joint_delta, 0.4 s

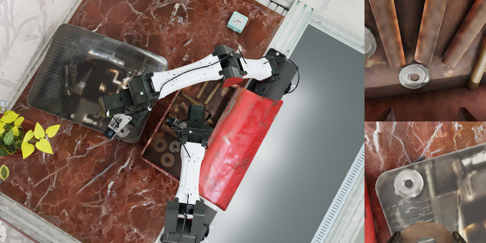R joints 49 130 129 -68 -2 -37, 342 93 161, 22 30 -93, 98 -10 20, 51. L joints -67 94 60 -52 7 -65, 97 27 65, -8 -13 -99, -3 -99 13, 62. Camera 102 123 1292, 6 -10 -99, -86 -51 0

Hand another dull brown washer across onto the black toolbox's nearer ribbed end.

R509540507479535514489 L489562513485469469500
